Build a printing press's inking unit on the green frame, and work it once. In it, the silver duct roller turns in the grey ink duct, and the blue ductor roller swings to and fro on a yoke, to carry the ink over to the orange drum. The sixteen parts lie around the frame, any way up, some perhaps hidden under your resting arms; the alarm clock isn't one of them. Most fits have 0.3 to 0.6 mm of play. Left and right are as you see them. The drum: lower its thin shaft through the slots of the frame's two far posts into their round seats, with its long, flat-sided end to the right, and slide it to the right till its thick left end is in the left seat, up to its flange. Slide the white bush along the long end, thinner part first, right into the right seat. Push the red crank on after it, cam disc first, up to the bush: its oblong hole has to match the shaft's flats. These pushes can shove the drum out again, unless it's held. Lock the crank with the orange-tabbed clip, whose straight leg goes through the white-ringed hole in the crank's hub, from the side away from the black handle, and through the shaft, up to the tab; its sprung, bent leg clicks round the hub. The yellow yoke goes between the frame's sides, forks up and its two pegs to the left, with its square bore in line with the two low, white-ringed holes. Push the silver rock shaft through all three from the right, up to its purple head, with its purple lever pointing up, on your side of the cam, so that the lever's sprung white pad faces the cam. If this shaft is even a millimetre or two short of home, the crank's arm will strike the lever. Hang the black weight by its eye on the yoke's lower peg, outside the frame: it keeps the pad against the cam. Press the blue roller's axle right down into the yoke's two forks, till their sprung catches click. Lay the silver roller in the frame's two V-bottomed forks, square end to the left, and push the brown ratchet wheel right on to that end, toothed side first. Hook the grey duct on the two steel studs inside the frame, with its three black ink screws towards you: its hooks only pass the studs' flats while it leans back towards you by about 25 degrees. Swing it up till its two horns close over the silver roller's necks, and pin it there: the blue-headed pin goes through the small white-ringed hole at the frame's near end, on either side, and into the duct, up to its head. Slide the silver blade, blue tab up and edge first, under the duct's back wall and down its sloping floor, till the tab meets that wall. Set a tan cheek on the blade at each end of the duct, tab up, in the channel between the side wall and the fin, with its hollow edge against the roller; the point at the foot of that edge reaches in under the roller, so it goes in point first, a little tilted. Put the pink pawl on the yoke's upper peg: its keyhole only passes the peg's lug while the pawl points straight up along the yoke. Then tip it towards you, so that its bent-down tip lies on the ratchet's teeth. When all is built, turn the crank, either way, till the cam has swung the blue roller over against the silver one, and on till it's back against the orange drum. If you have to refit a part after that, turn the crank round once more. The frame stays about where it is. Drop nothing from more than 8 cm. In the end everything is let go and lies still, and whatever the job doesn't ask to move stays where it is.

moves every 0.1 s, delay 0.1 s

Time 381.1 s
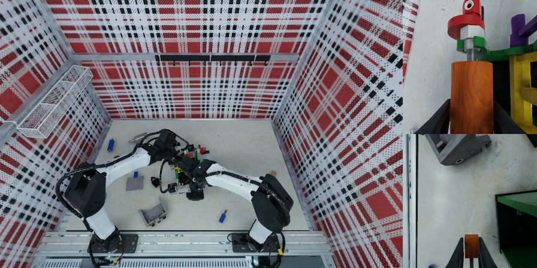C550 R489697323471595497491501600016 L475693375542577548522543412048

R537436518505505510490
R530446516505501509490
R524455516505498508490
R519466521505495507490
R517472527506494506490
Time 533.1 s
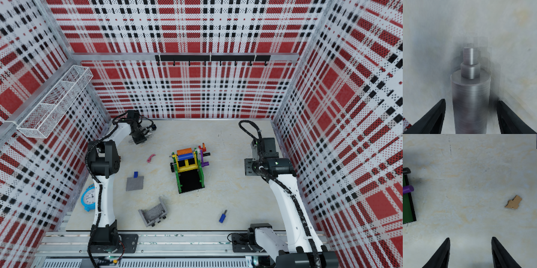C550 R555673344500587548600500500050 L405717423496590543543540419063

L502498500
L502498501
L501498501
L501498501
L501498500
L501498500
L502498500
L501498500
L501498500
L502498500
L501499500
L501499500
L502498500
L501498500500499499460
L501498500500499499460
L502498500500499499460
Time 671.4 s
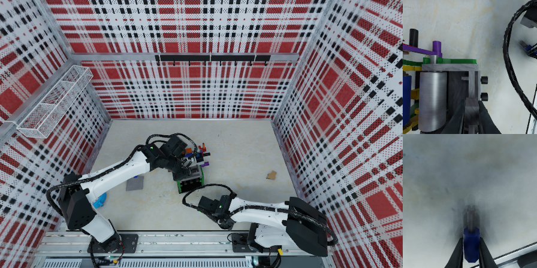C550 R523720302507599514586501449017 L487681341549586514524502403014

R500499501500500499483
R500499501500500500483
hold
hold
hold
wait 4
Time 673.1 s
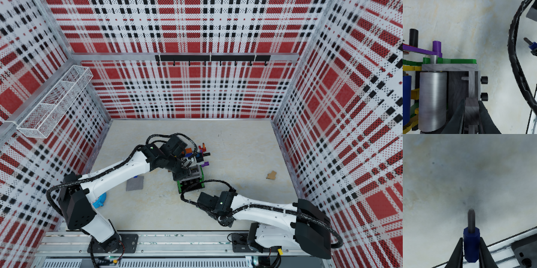C550 R522711304507598517590501456017 L487681341549586514524502403014

R505491517507476489490
R502491520508474490490
R500491521508474490490
R499490522509473490490
R497490523509473491490
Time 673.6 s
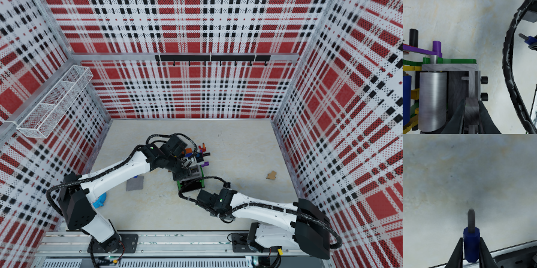C550 R524708309514595526598491483017 L487681341549586514524502403014

R495490524510473491490
R494489525510473492490
R492489526510473493490
R492488526510473493490
R492488526511472494490
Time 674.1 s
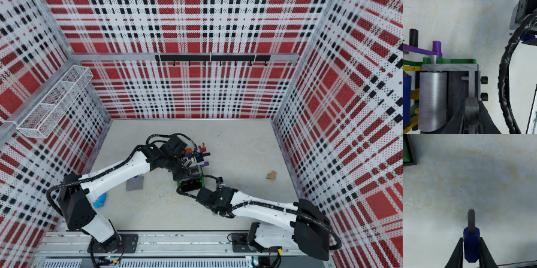C550 R525706317516591538597478513017 L487681341549586514524502403014

R492488525511472494490
R492489524511472493490
R493491523510472492490
R493491523510472492490
R493491524510473493490
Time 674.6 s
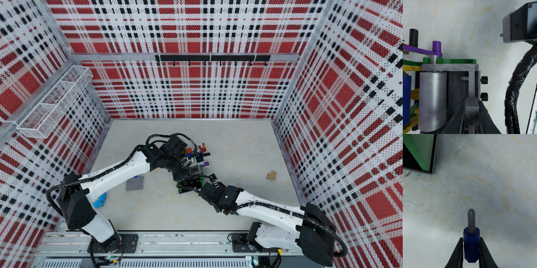C550 R525703324511586549585466541017 L487681341549586514524502403014

R492490524511472493490
R491489524511472493490
R490489524511471493490
R488488524511471494490
R487489523510471494490
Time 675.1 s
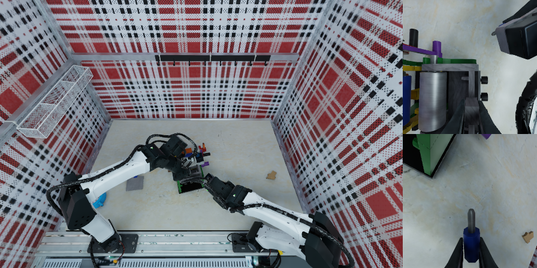C550 R527701331505581559563452561017 L487681341549586514524502403014

R484489522510470495490
R483488522510470495490
R482488522510469496490
R481486522510469496490
R481486521510468496490
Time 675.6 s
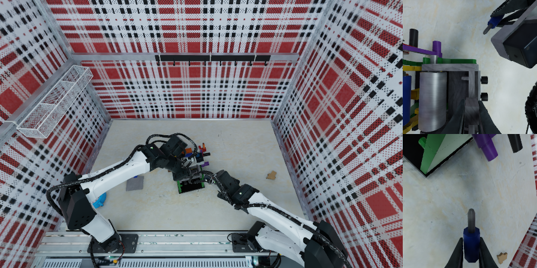C550 R527699339496577564536442573017 L487681341549586514524502403014

R480486521510468497490
R480486521510468497490
R480485521511467497490
R479485520511467496490
R479485520511467496490
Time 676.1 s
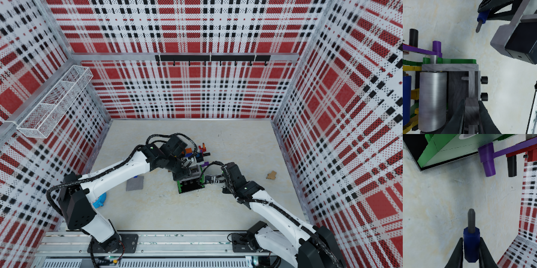C550 R528697346485575565506435576017 L487681341549586514524502403014

R478484516510474499490
R475482514510477501490
R472479513510480503490
R473478513509484504490
R475480511508489505490
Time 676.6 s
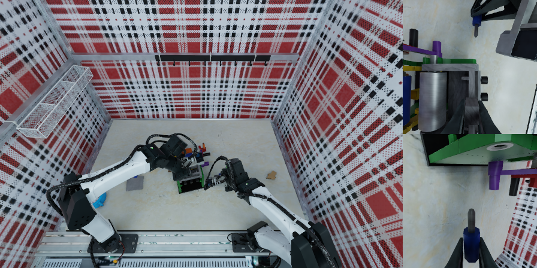C550 R525698348475575562483434573017 L487681341549586514524502403014

R476481508507492507490
R475483506506494507490
R474484505506495507490
R477484506506496507490
R482483507506498507490
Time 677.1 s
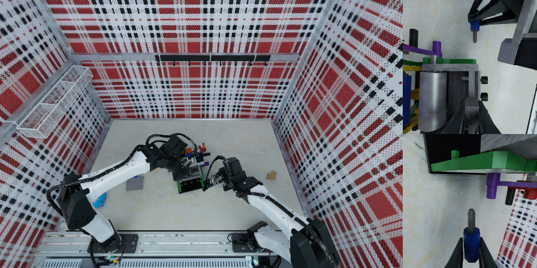C550 R521697348472574561479433572017 L487681341549586514524502403014

R485483509506499508490
R485483508505498508490
R485483508505498508490
R486484508505498507490
R486484508505498507490
R486484508505498507490
R486484508505498507490
R486484508505498507490
R486484508505498507490
R487486506505499507490
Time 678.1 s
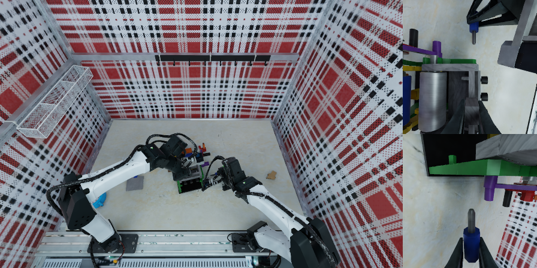C550 R521695349472573563480432570017 L487681341549586514524502403014

R489490504503498506490
R492495501501499504490
R495497500
R496498500
R496498500
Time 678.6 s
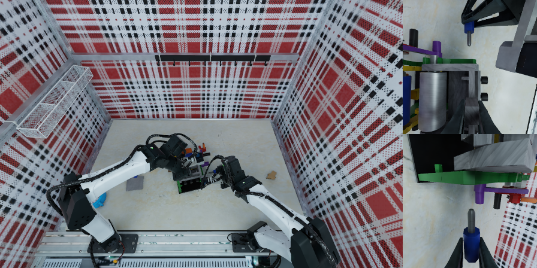C550 R519693350469570564482429568017 L487681341549586514524502403014

R497499499
R497498499
R497499499
R496499499
R497498499
R497498499
R497498499
R497498499
R494499498
R492500496
R492500497
R495500498
R497500500
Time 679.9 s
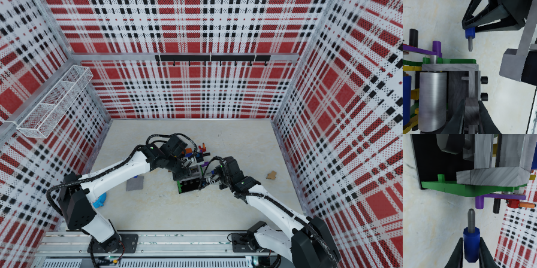C550 R516693349466570564482429568017 L487681341549586514524502403014

R497501500
R496501500
R496500501
R496499501
R499499502
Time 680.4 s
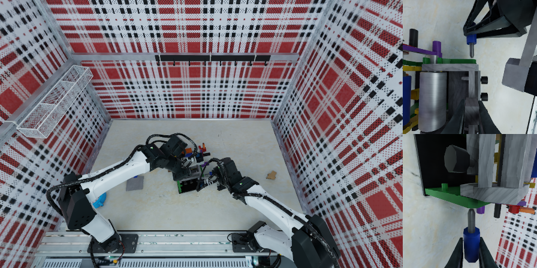C550 R513694348465570563482430569017 L487681341549586514524502403014

R501499503
R502500503
R502500503
R502500503
R502500502
R502500502
R502500502
R502500502
R502500502
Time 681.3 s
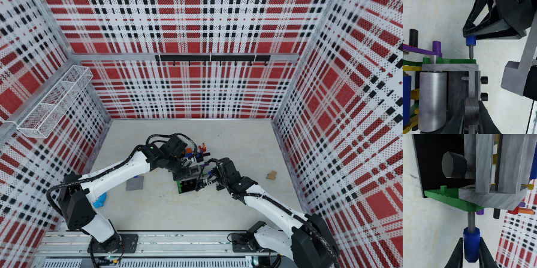C550 R513693348466570563482429568017 L487681341549586514524502403014

R502500502
hold
hold
hold
hold
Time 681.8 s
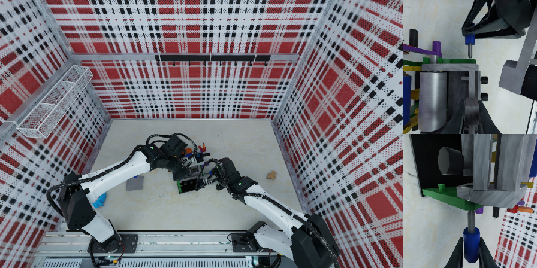C550 R513693349467569564483429568017 L487681341549586514524502403014

hold
R499501500
R499501500501501500490
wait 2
R500502500
R501503499
R501503499
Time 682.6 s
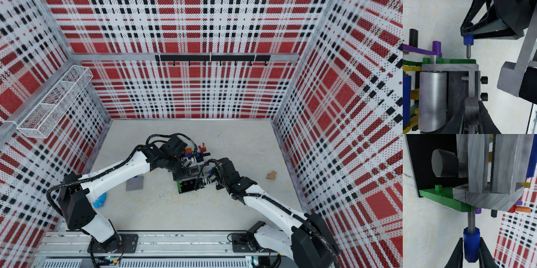C550 R513693349468568565483428567017 L487681341549586514524502403014

R501503498
R501503498
R501504498
R501503498
R501503498
R501504498
R501504498
R501504498
R501504498
R501504498
R501504498
R501504498
R501504498
R501504498
R501504498
R501503498
R500502499
hold
R499501499
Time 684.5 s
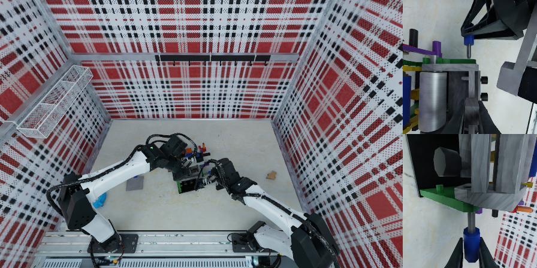C550 R513693349468569565483428567017 L487681341549586513524502403014

R499501499
R498501499
R498501499
R498501499
R498500500
R498500500
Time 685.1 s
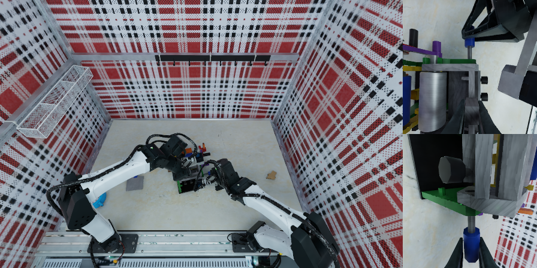C550 R512694348467569565483428568017 L487681341549586513524502403014

hold
R498499500
R498499500
R497499500
R497499500
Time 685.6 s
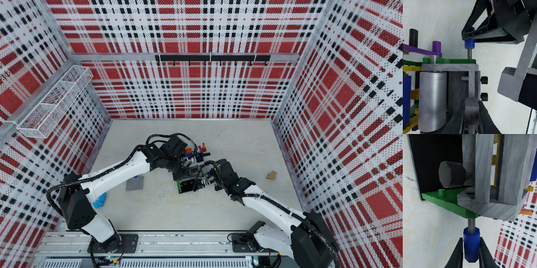C550 R512694348468569565483428567017 L487681341549586513524502403014

R497499499
R496500499
R496500499
R497500500
R496500500
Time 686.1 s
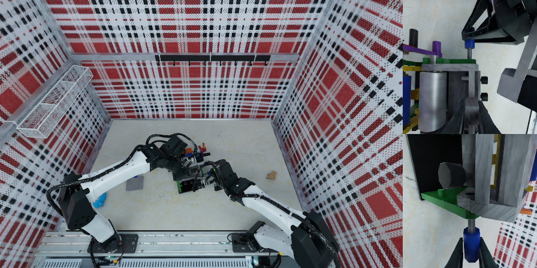C550 R512694348469568566483428567017 L487681341549586513524502403014

R496500500
R496500500
R497500500
R497500500
R496500500
R496500500
R496500500
R499500499495499500490
R501501497490499499490
R500502496494499500490
R498504494499498501490
R496501495505498503490
R496499497509499505490
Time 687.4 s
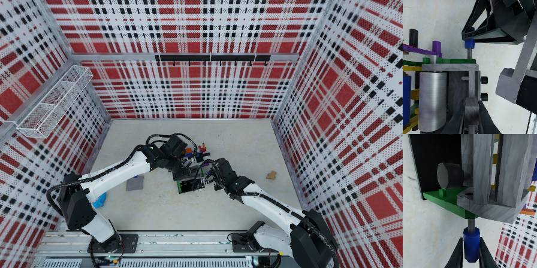C550 R512694348469569565484428568017 L487681341549586513524502403014

R496499498504499502490
R495498498497498500490
R496499498495498499490
R496499498495498499490
R498499498497499500490
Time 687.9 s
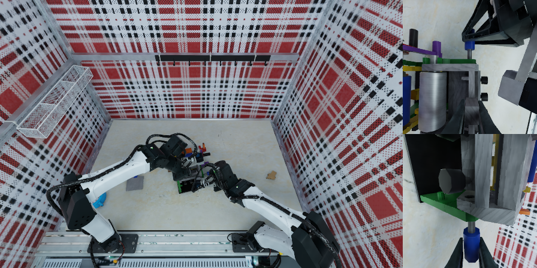C550 R511694348468567567484427566017 L487681341549586513524502403014

R498499498497499500490
R498499498
R498499498
R498498498
R498499498
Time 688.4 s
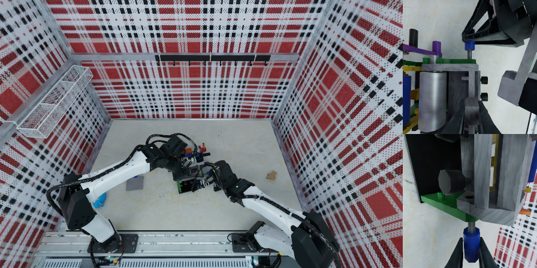C550 R511694348468568567485427567017 L487681341549586513524502403014

R498499498
R498498498
R498498498
R498498499
R498498499
R498498499
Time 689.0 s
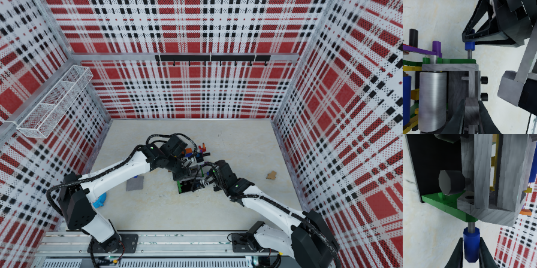C550 R511694348469568566484428567017 L487681341549586513524502403014

R498499498
R498498499
R499499499
R499498499
R499498499
R499499499
R499499499
R499499499
R499499499
R499498499
R499499499
R498499499
R497499499
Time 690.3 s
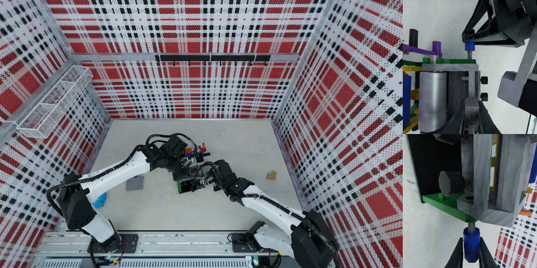C550 R510694348468569565484428568017 L487681341549586513524502403014

R496499498
R496499498
R496499499
R495499499
R495499499
R495499499
R496499499
R496499499
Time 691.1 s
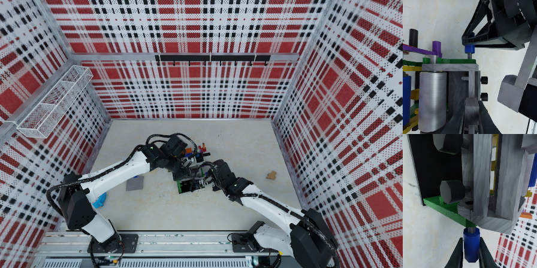C550 R509694348468569565484429568017 L487681341549586513524502403014

R497499499
R498499499
R498499500
R498499499
R498499499
R498499499
R498499500
R498499499
R498499500
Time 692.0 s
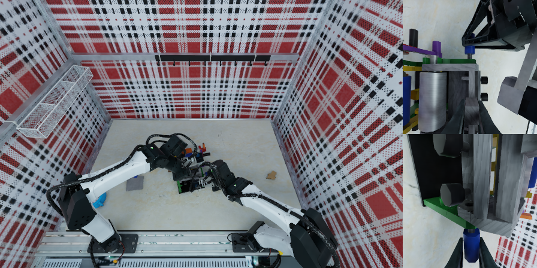C550 R509694348468569565484429568017 L487681341549586513524502403014

R498499500
R498499500
R498499499
R498499500
R498499500
R498499500
R498499500
R498499500
R498499500
R498499500
R498499500
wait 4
R498500499495499500490
R498501498490498499490
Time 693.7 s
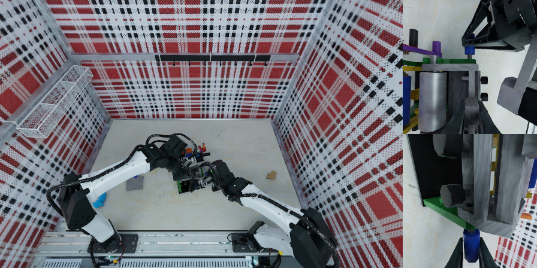C550 R509694348469570565483429568017 L487681341549586513524501403014

R496502496495497500490
R495503495502497503490
R496500496510498506490
R495498496514498507490
R494496497507498505490
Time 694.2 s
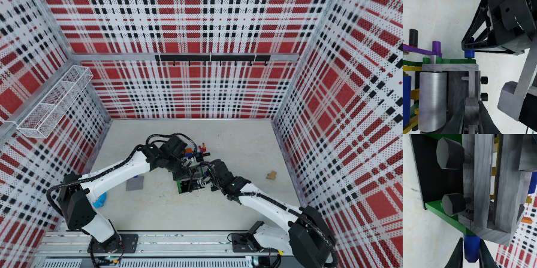C550 R507694347467567566484427566017 L487681341549586513524501403014

R493494499498498502490
R492494499491498501490
R492493500488498500490
R495494500496499502490
R494495499504499505490
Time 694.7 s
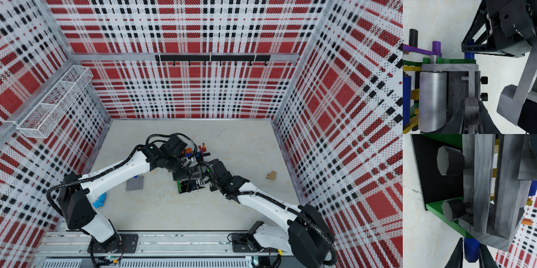C550 R506694347469573561481432571017 L487681341549586513524501403014

R494496498511498507490
R494498497514498508490
R493497498507498505490
R492496498498497502490
R492497497495497501490
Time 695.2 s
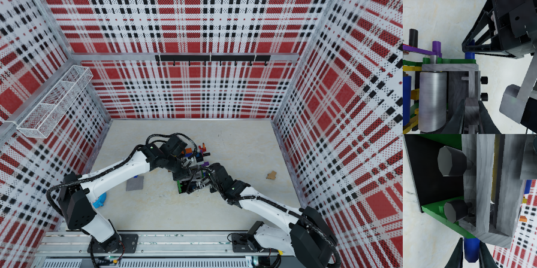C550 R506694347468566568484426565017 L487681341549586513524501403014

R492497497496496502490
R491497497498496504490
R491497497499496504490
R491497497499496504490
R491497497499496504490
R491497497499496504490
R491497497499496504490
R492497498499496504490
R495498499499497503490
R497499499500499501490
R500500500500500500490
R500500500500500500524
R500500500500499500524
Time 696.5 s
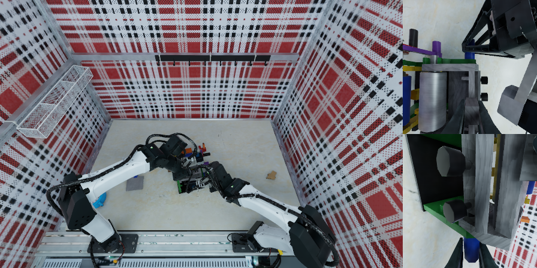C550 R506694347469568566484428567020 L487681341549586513524501403014

R500500500500500500520
R506499504502503499500
R509499506503504498500
R510499507503505497500
R511500507503505497500
